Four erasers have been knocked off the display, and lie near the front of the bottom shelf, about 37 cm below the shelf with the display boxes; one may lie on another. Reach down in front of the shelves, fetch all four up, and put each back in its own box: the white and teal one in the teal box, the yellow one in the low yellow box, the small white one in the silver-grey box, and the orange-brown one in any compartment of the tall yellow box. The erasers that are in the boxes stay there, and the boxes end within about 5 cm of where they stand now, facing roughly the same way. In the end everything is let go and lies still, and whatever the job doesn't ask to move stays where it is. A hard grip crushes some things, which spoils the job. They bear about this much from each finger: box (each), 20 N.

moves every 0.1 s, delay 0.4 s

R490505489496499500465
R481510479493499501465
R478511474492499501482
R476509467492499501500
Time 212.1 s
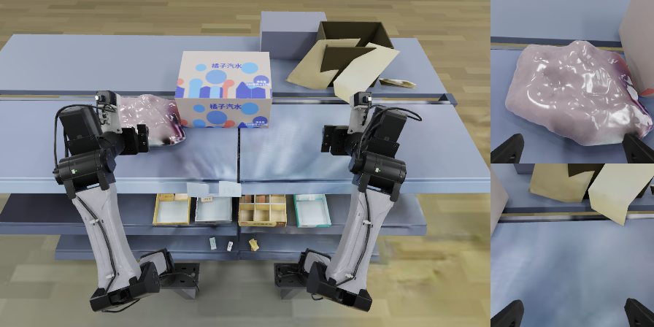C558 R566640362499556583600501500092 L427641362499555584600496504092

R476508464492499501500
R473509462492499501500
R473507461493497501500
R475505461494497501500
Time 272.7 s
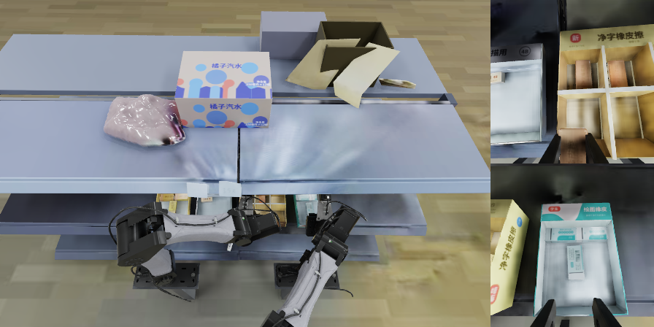C558 R565723336500573569600499501034 L502724338500575566600504496022

L511481512508497493490
L511481510507498493490
L511482509507498493490
L511482509507498494490
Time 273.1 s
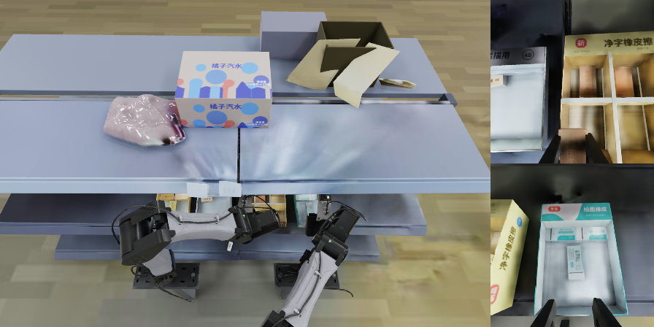C558 R565723336500573569600499501034 L501725340497575566600504500022

L510482509507498494490
L509484508506498494490
L506489505504499496490
L503493502502499497490
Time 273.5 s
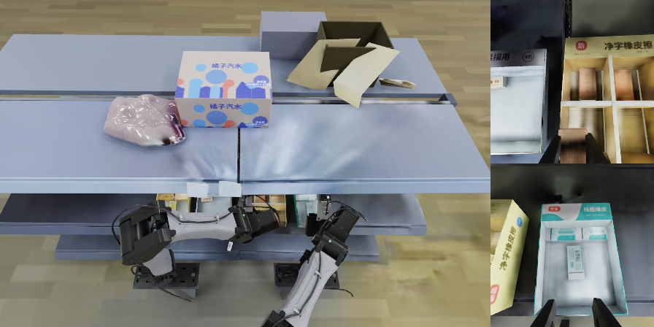C558 R565723336500573569600499501034 L502725341498574567600503500022

L501495501
L501497500
L500497499
L500497499
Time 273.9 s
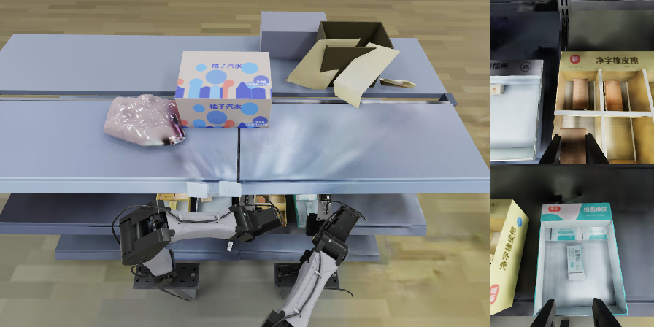C558 R565723336500573569600499501034 L504722343499571571600500501022

L500497500
L500498499
L500498499
hold
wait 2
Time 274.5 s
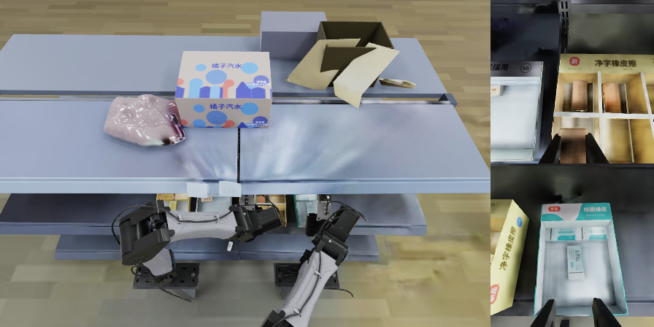C558 R565723336500573569600499501034 L504721343500570571600499502022

hold
L500504500
L500507501
L500510502498501501490
L500512502
L499515502497501502490
L498519500496502502490
L498522499496502503490
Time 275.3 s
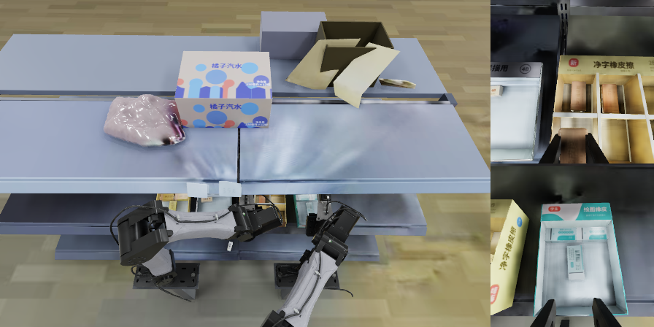C558 R565723336500573569600499501034 L504720343501570571600497502022

L497525497495502504490
L496528496494503505490
L495531496494503506490
L494533496494503506490
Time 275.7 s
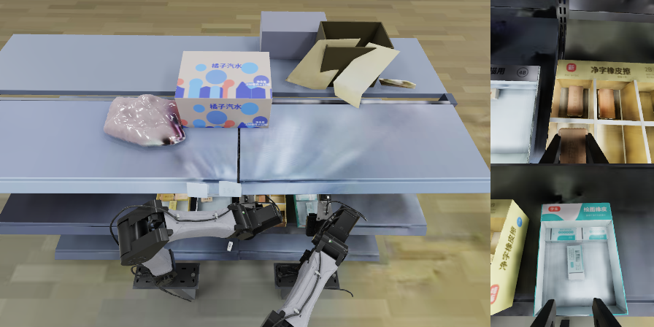C558 R565723336500573569600499501034 L505720345502569572600494503022

L494532496494503506490
L495531496494503506490
L495531497494502506490
L495532496494502506490
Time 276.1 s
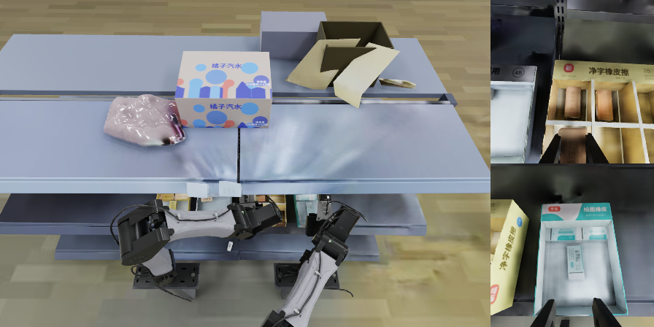C558 R565723336500573569600499501034 L506722345503570572600493503022

L494532496494503506490
L493529495494503506490
L493526495495503506490
L494524495495502505490
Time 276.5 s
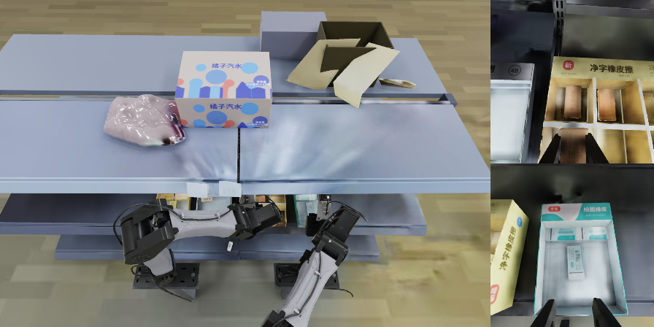C558 R565723336500573569600499501034 L506724346503570571600493503022

L494524494495502506490
L493524494495502506490
L493524494495502506490
L493523494495502506490
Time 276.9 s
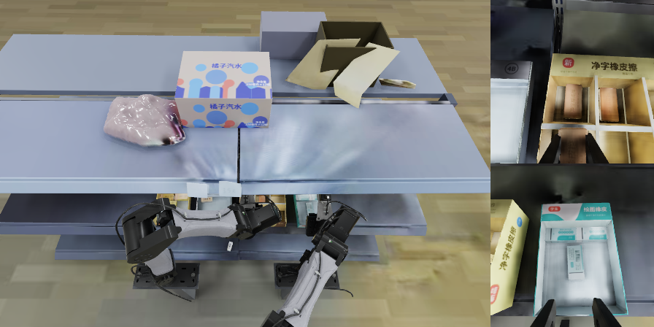C558 R565723336500573569600499501034 L506726346503570571600493502022

L493522493494502506490
L492522492494502506490
L492522492494502506490
L494515494493502506490
